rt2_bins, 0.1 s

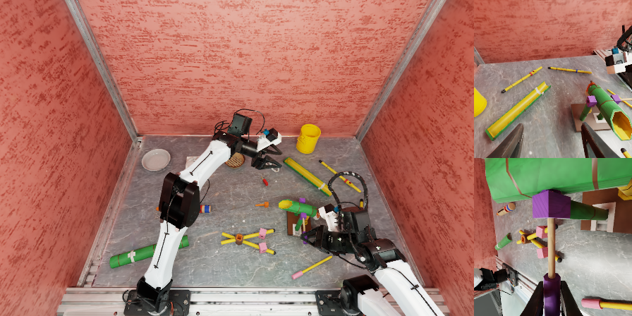R 169 -172 121, 35 65 -67, -6 -70 -71, 14. L 415 -93 229, -15 -93 -34, -99 16 1, 58. Camera -116 61 883, 63 -1 -77, 0 -100 1

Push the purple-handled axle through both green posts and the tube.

0 128 128 128 128 128 128 255 129 128 121 123 137 124 100
